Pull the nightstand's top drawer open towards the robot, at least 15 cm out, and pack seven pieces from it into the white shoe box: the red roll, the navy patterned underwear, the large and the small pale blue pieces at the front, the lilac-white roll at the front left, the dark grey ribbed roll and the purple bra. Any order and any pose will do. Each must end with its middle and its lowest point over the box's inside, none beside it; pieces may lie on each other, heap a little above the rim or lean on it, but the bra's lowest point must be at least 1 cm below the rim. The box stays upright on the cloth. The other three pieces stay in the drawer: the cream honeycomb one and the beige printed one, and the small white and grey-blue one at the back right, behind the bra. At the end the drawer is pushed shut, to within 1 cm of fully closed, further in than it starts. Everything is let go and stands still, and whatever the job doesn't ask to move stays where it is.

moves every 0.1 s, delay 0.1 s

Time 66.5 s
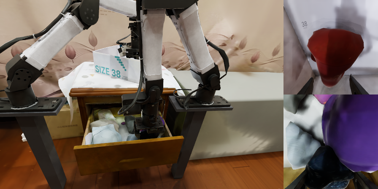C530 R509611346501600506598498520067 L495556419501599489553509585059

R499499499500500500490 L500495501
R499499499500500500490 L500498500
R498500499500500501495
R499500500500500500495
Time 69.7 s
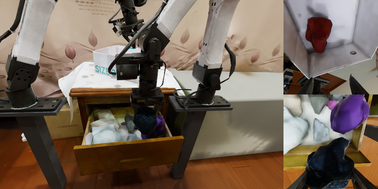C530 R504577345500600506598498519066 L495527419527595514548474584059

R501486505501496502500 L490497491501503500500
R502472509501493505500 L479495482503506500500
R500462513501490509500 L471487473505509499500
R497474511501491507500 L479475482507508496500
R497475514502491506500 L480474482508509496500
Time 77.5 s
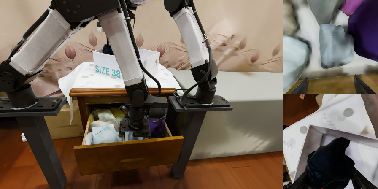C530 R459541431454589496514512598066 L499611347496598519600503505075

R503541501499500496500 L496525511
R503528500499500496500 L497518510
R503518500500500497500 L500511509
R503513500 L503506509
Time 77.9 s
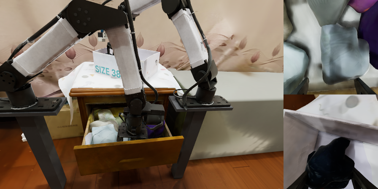C530 R459551432456590495514512598066 L497619348494598519600505505075

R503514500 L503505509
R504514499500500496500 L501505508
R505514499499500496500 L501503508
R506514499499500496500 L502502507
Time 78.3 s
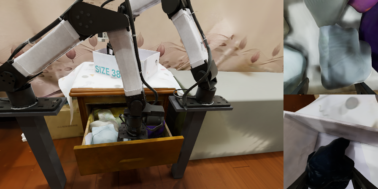C530 R459551432455589495513512598066 L497620348494598519600505504075

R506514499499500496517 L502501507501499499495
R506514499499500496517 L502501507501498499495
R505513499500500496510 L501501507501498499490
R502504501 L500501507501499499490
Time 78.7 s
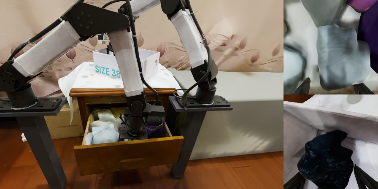C530 R460555431458590493514514598082 L498620348494598519600505505066

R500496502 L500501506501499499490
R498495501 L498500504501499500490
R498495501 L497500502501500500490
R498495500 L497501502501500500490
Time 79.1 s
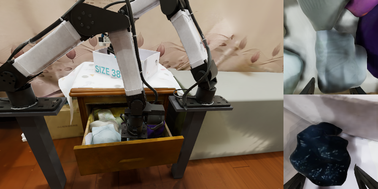C530 R461556431459591494514513598082 L498620350496598519600503506050

R498495500 L497501502500500501490
R498495500 L497500501500500501490
R498495500 L497500501500500501490
R498495500 L498500500500500501490
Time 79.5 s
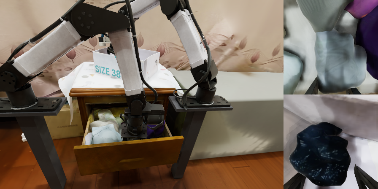C530 R461556432459591494514513598082 L498621350496598519600503506042

R498495500 L498500500500500501495
R498495500 L499500500500500500495
R500488500 L499490498500500500495
R502480500 L499480496500500500505
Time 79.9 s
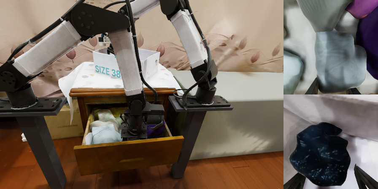C530 R461556432459591494514513598082 L498621350496598519600503506042

R501466501502501503500 L501461493
R498452504504501506500 L507443490
R495441505506501508500 L518427489500500494500
R495438504506501509500 L521422486500500492500
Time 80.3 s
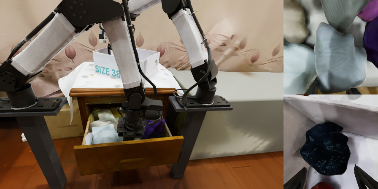C530 R461547431458591495514512598082 L494609349489598519599510506042

R496441503506502509500 L518422484500499493500
R497443501505502508500 L517423484500499493500
R497459500503502506500 L520444488500499492500
R497474501501502505500 L522465492500499490500
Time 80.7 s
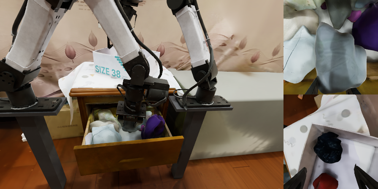C530 R461533431453588500513507599082 L494590346489597520599511505042

R498487500499502503500 L515481494500499493500
R499492499 L511486495500499495500
R499491499 L511486495500499495500
R499491499 L511486495500499495500
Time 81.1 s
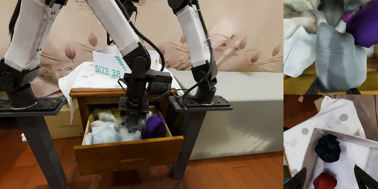C530 R461531432451587501514506599082 L496587346491598520600508506042

R499492499 L511486495500499495500
R499494500 L510489497500500496500
R500496500 L505494498
R500497500
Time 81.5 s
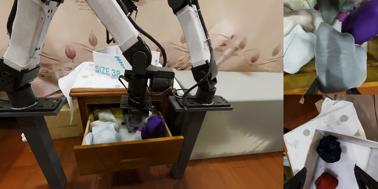C530 R460529431450587501515507599082 L499583345496598520600503506042

R501498501
R501498501
hold
hold
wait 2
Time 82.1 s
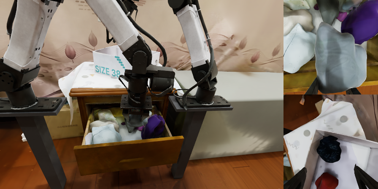C530 R460529432450586501515508599082 L499583345495598520600503506042

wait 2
R514497497503496497500 L490490505501501499500
R529493494506493494500 L481479509503503498500
R540491491509490492500 L472471513505504498500
R532499494508491492500 L477481512505504500500
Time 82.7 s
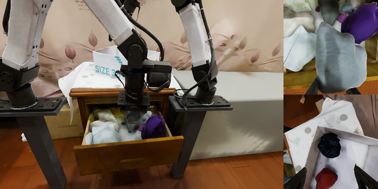C530 R467523430451587503512504599082 L495576345500598521600499504042

R532507493507490490500 L475484514505504502500
R536515490506489487500 L471483516505504503500
R544514487507488485500 L467476519506504502500
R533510492506490489500 L478482517505504500500
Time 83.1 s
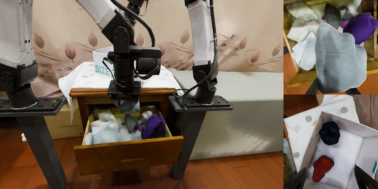C530 R477521426457590505503496600082 L488567348502597526600498501042

R533508491506490489500 L478483518505504501500
R537512488506489487500 L473483520505504503500
R543514484506488485500 L469477522506505503500
R532512489505491488500 L479484518505504502500
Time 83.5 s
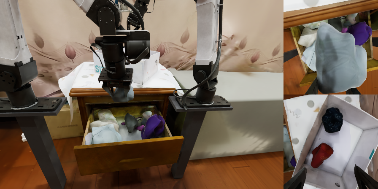C530 R486519423463593507495490599082 L483560352504595529600496498042

R532512487504490487505 L480485519505504502500
R535516483504490486505 L476484521505504504500
R541517480504488484500 L472478525506505503500
R531514486503491487500 L481484519505505502500
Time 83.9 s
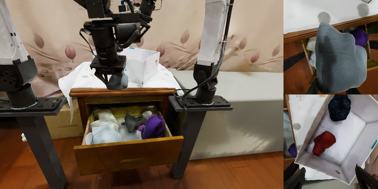C530 R496518417470595509485486598086 L478551357507594533600495495042

R530515484503490487500 L482486521505505503500
R532520480502490485500 L480485523504505505500
R537521473502488483500 L479478528505505503500
R527517481502490486500 L487482522504505502500
